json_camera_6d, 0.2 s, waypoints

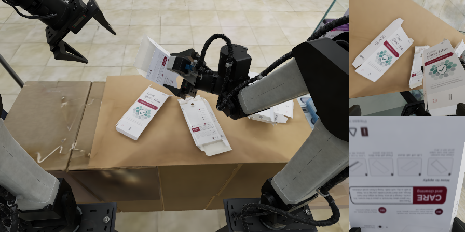R -14 -128 575, -88 -31 36, 32 -95 -5, 82. L -182 -168 478, 50 33 80, 76 -62 -22, 94. Camera 550, 2 -58 -82
{"right": {"position": [-0.014, -0.128, 0.575], "rotation": [-0.358, -0.073, -0.931, 0.318, -0.947, -0.048], "gripper": 0.082}, "left": {"position": [-0.182, -0.168, 0.478], "rotation": [-0.423, -0.717, 0.554, 0.757, -0.616, -0.218], "gripper": 0.094}}

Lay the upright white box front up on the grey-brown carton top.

{"right": {"position": [-0.007, -0.151, 0.540], "rotation": [-0.206, 0.131, -0.970, 0.336, -0.921, -0.196], "gripper": 0.076}, "left": {"position": [-0.142, -0.178, 0.492], "rotation": [-0.447, -0.568, 0.691, 0.586, -0.769, -0.254], "gripper": 0.094}}
